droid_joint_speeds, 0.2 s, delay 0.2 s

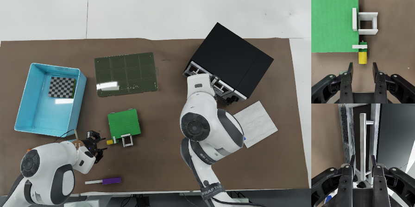R joints -88 -17 109 -113 -25 135 -12, 628 -200 210, 49 -36 -79, 64 -47 61, 30. L joints -22 -21 2 -156 -26 142 82, 387 251 69, 6 -30 -95, -98 -19 0, 40. Camera 458 19 877, 14 -1 -99, -1 -100 1

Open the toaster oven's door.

[-0.16, -0.12, 0.08, -0.02, 0.12, 0.15, -0.07, 0.65, 0.00, 0.00, 0.00, 0.00, 0.00, 0.00, 0.00, 0.55]
